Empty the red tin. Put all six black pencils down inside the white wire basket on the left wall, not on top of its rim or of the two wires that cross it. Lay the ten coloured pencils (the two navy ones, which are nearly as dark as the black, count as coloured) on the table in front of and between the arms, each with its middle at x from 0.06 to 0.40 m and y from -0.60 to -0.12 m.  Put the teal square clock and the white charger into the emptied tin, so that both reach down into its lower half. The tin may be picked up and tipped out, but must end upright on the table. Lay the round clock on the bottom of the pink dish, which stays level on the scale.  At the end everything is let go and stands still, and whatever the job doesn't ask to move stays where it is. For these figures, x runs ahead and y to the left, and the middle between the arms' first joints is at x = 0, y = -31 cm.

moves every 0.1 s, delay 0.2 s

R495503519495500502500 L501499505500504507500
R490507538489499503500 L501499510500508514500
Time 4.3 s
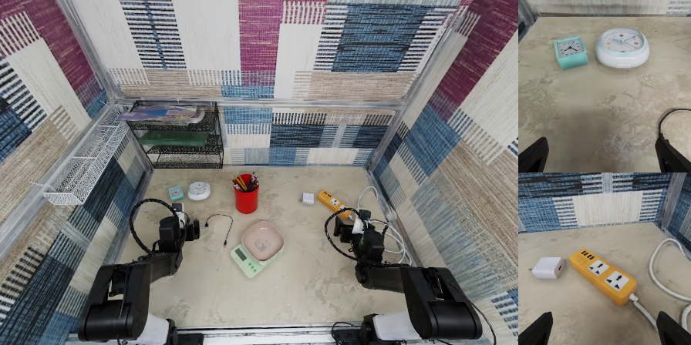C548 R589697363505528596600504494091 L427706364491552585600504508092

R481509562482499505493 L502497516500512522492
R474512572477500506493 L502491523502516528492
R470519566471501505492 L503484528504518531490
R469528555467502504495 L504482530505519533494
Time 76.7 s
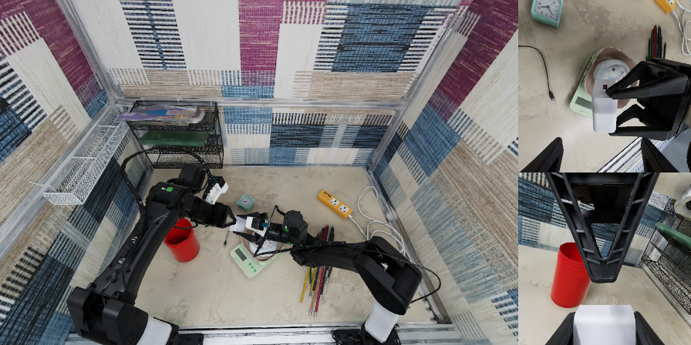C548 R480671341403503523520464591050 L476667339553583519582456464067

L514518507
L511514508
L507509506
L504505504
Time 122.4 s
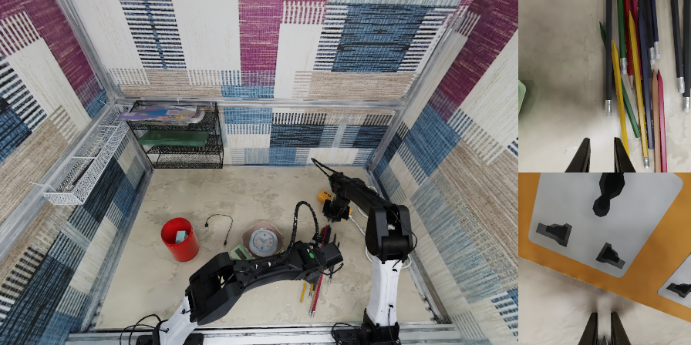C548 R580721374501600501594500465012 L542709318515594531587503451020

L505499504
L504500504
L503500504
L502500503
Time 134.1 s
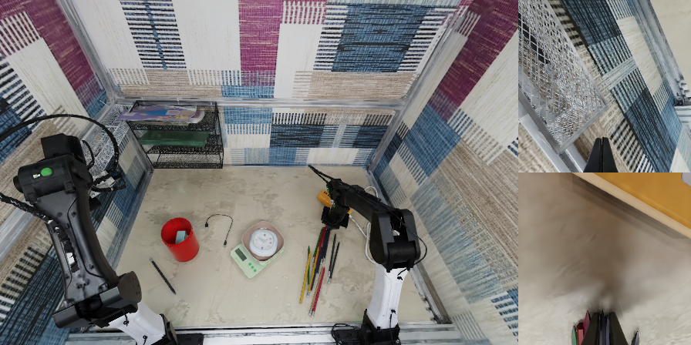C548 R576721364501600499593499464009 L380632328441579518566559454003

R500470505 L544543478525470485500
R500475504 L540556482523468484505
R501483502 L538560486523467484500
R501488501 L537560488524466484505
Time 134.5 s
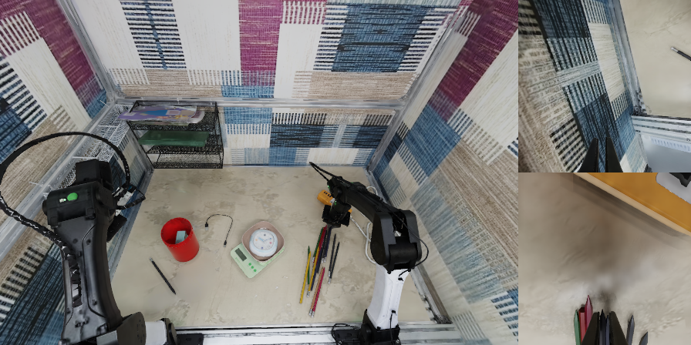C548 R576716365501600500593499464009 L396648318449584517582554479007

R501490502 L537559487525465483500
R500490503 L537558487525464483506
R500490504 L538559487524464483500
R500491504 L538561488523464482506
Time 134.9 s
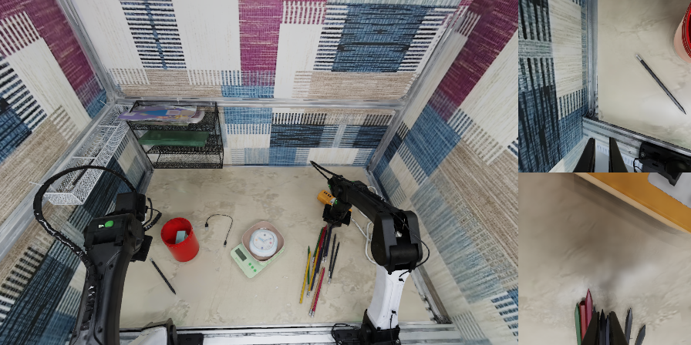C548 R577716364501600499593499464009 L408670312456588516590543511013

R500493503 L538562487522464482500
R500496501 L535557488521465482505
L534552490520467483500
L528542493518470485500
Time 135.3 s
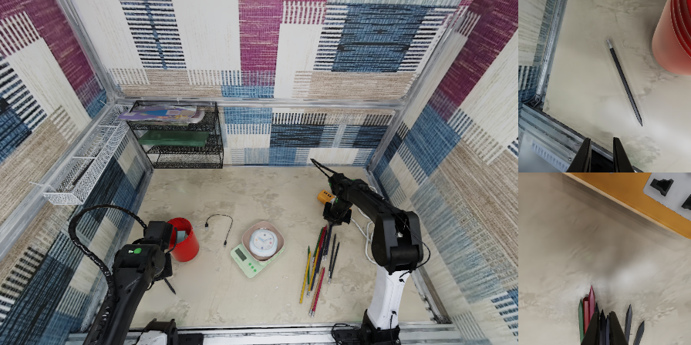C548 R576713365501600501593500464009 L420692305464591518587526542020

L524536495515473486500
L517526497512478489500
L514520497510482491500
L509510498507488493500
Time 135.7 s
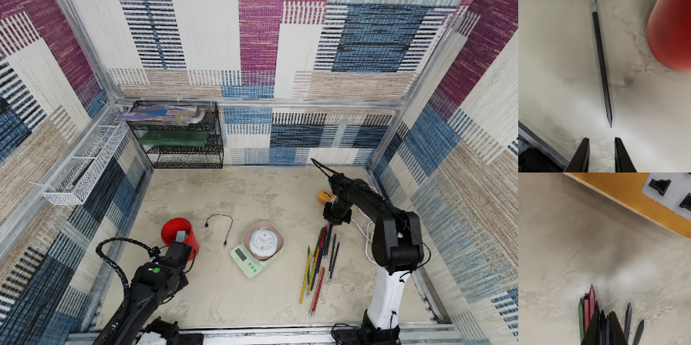C548 R576713365501600500593499464009 L428707302470593523576509564021

L504504499505491495500
L501500499503494497500
L500501497501496499500
L499501495
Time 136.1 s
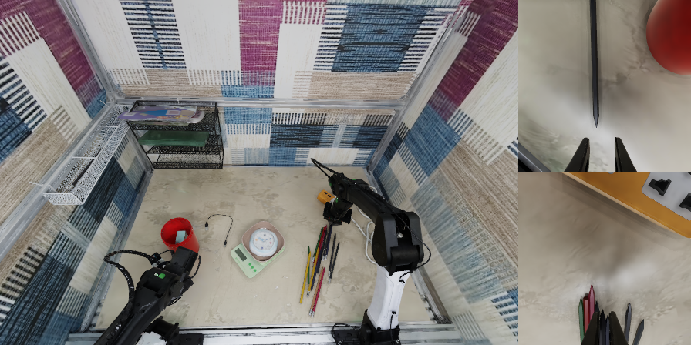C548 R576713365501600500593499464009 L431708303472593526572502569021

L499501495
L498501495
L498501495
L499501495
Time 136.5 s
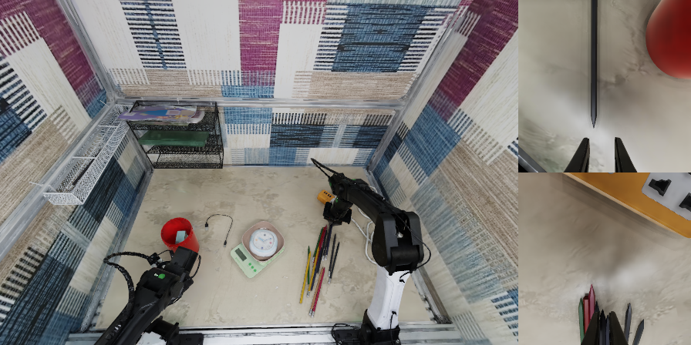C548 R576713365501600500593499464009 L431708303473592526570500571021

L499501496
L499501497
hold
hold
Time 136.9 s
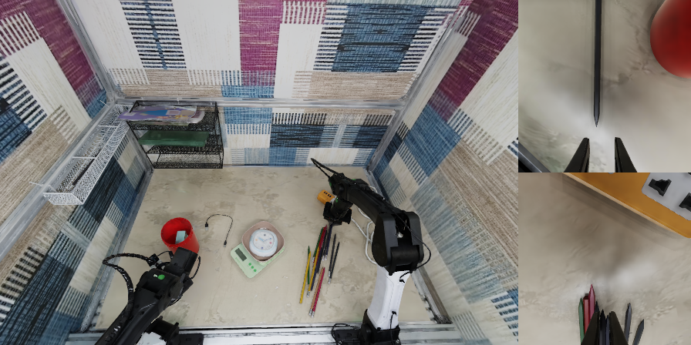C548 R576713365501600500593499464009 L430708302472593525570501572021

hold
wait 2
L494510504
L488521507
L486526510
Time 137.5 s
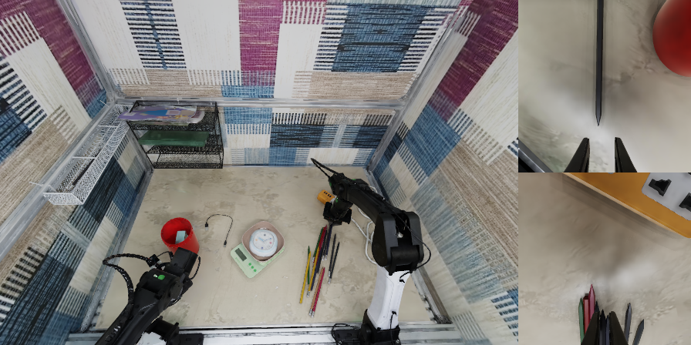C548 R576713365501600500593499464009 L429710301471593524569503572021

L489524515502503498500
L496517518504505497500
L500514517504505498500
L503512515504505498500
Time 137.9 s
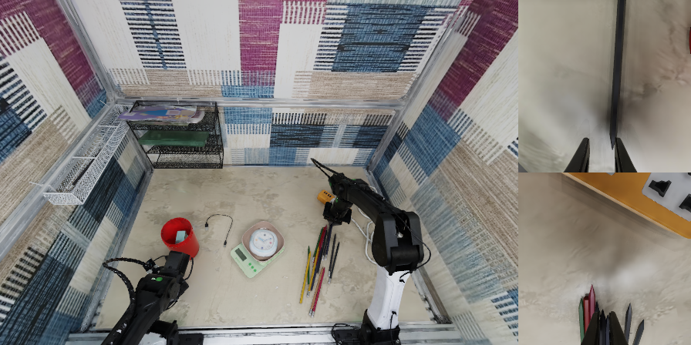C548 R576713365501600501593500464009 L424718301471593521567504574021

L504512512504504499500
L503508509504502499500
L500500500500500500500
hold
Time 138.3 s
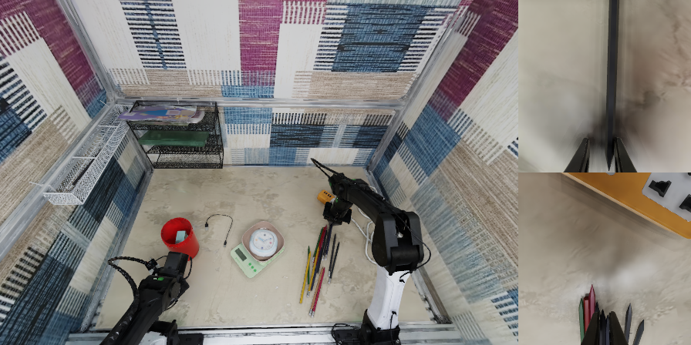C548 R576713365501600501593500464009 L425721302472593522569504572021

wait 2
L501500501
L501500502501501499500
L501501503
L502501505502501499500
L502501505
L502501505
L502500505502501499480
L502500505502501499480
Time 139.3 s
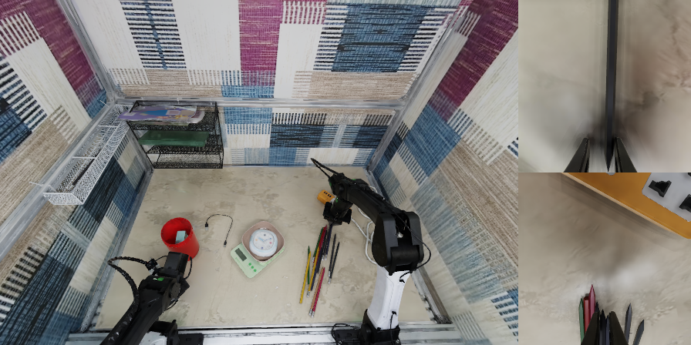C548 R576713365501600501593500464009 L425721303472593522569504572014

L502501504501501499493
L502500504
L501500504
L501500503
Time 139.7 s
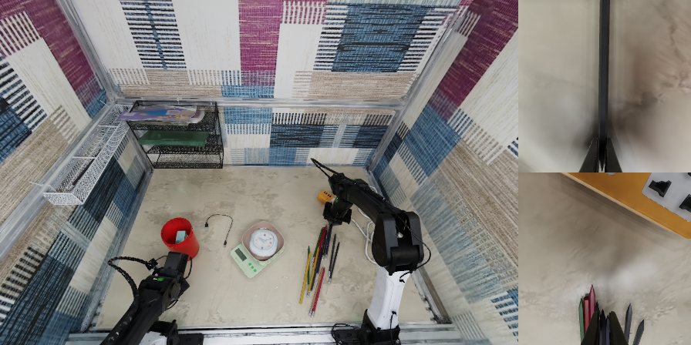C548 R576713365501600501593500464009 L425721303472593523569503572005

L501500502
hold
hold
hold
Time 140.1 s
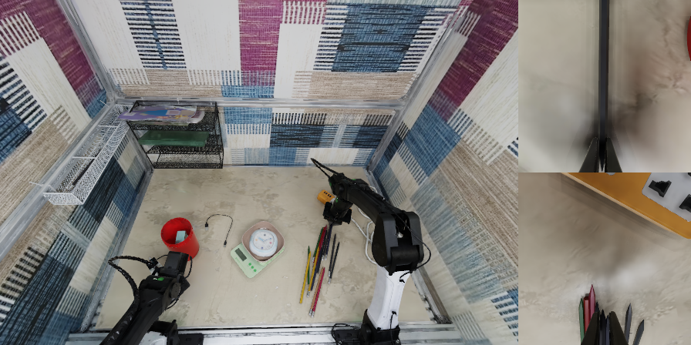C548 R576713365501600501593500464009 L425721304473593524570502571005

L500500500500500500514
L500500500500500500508
L500500500500500500505
hold
hold
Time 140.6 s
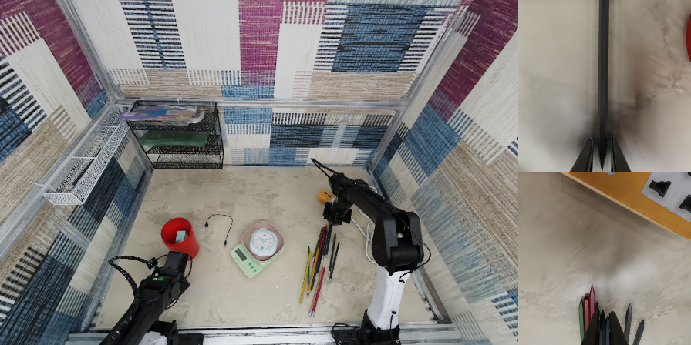C548 R576713365501600501593500464009 L425721304473593524570502571013

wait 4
L499501499
hold
L499502499
L499502499
L499503499
L499503500
L499503500
L499503500
L499503500
L499504500
L500500500
hold
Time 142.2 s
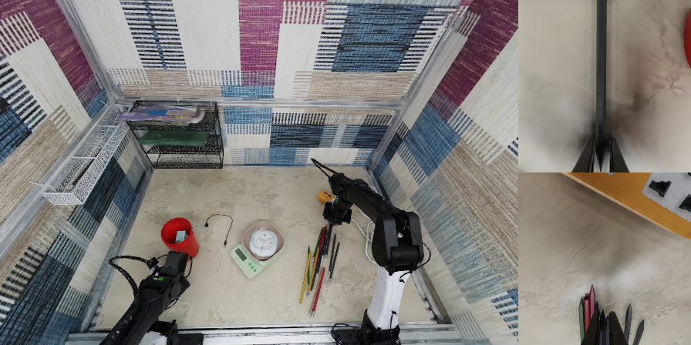C548 R576713365501600501593500464009 L425721304473593525570501571013

hold
hold
L500500500500500500488
L500500500500500500488
hold
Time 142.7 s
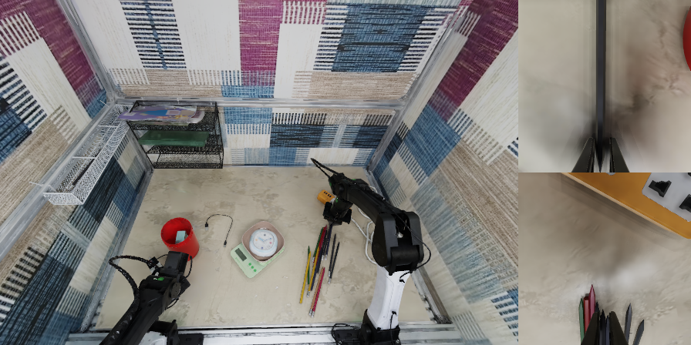C548 R576713365501600501593500464009 L425721304473593525570502571005

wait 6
L502482498499500498497
L504464497497500497496
L498441499495504501496
L491426502495507506496
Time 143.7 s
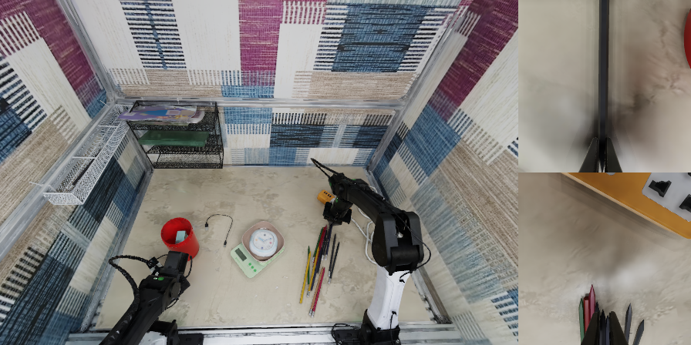C548 R576713365501600501593500464009 L426716304474594523571502571005

R487500485500503500491 L478420501492513514496
R474500471500507500491 L468420498489517521496
R457497452500511500491 L460419498488520527496
R445490448503514500491 L458418499487522529496
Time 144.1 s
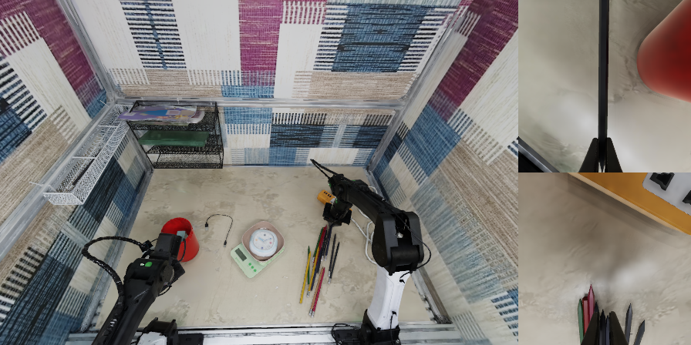C548 R575716360501600497593498462009 L423694309470592526576506565005

R442487447505517500491 L457416501487523530496
R444490447506520500491 L457415502487523531496
R449493449505521500491 L457414503488524531496
R454495452504522500491 L458414504488524531496
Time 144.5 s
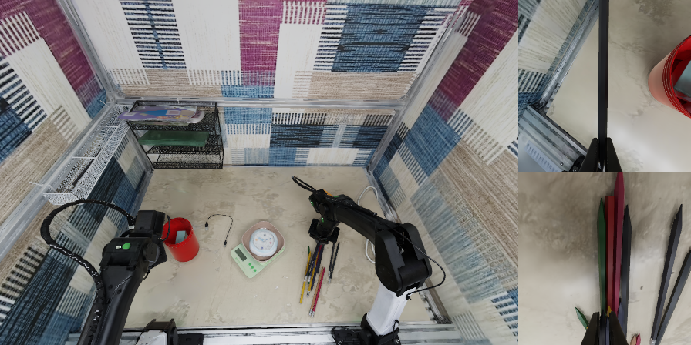C548 R553714338502600497589497454009 L410664314451583528583533545005

R464501464504520500491 L459413505488524531496
R473507473504518500491 L460413507488524531496
R486513487503514499491 L460414509488524531496
R494516497503510500491 L460414510488524531496
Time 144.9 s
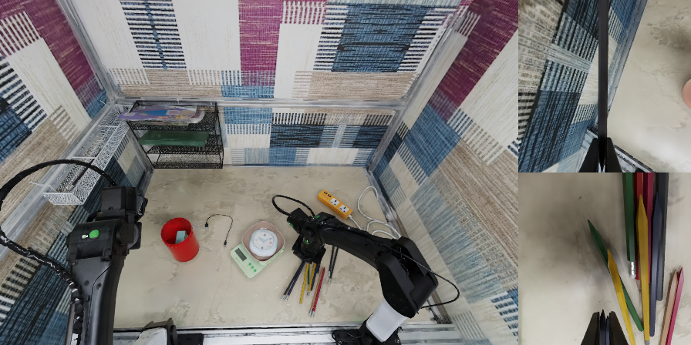C548 R541716324502600498581497442009 L397638318438570535578558524005

R499514504504506500491 L452428511487521527496
R500515504503503499491 L446441513486518524496
R501510504502502498491 L446463514487514518496
R501507504 L452475516488512514496
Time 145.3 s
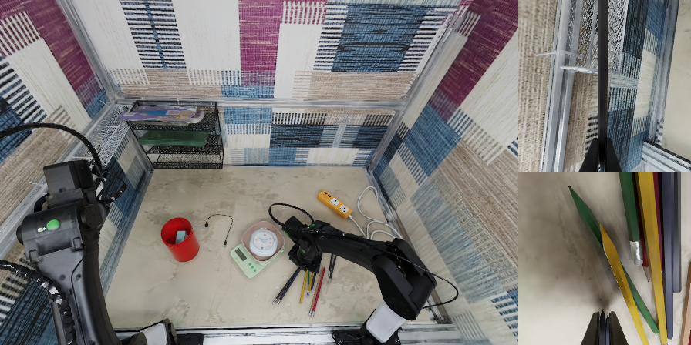C548 R540719323501600499578499437009 L380618319427559535564577505005

R502505502 L465481515492510511496
R502504501 L474479512497508510496
R503504501501501497514 L486479509501507508496
R503504500500500497510 L494479506504505507496
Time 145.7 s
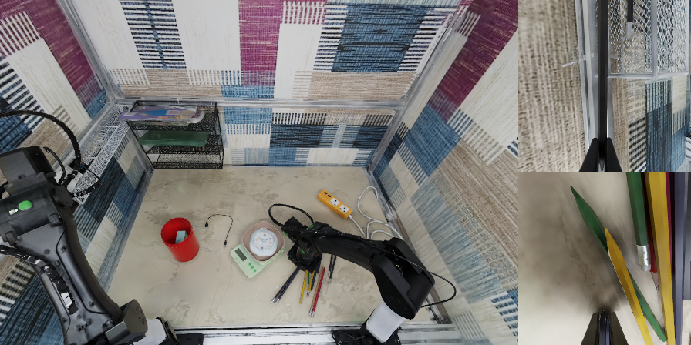C548 R539720324500600500577500437009 L368618321426560532560579490005

R503503500500500497508 L498480505505504506496
R502502500 L499482505506503505496
L498482504506502504496
L498482504507501504496
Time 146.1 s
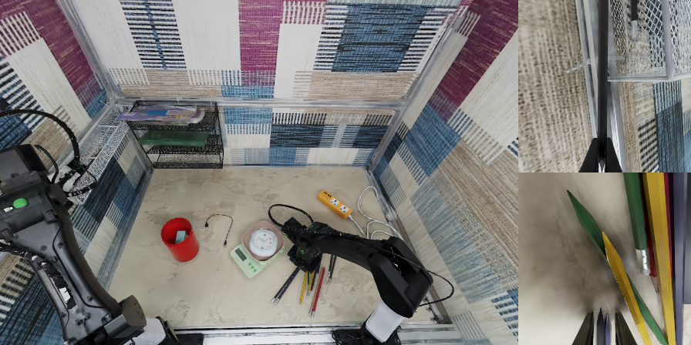C548 R540721324502600500577499436019 L367617322426559533558580486005

R501487500 L498484503506500504496
R501474500 L498491503504500503496
R500468500 L499496501
R498465502
